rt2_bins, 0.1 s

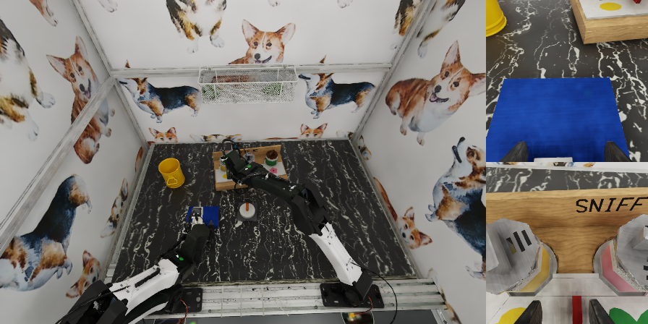R 510 81 84, 74 11 -67, 13 -99 -2, 37. L 255 217 55, 85 -4 -52, -3 -100 1, 62. Camera -119 58 878, 64 -1 -77, -3 -100 -1

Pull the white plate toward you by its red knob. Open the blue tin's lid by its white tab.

0 128 128 127 128 128 128 155 128 128 128 128 129 128 80
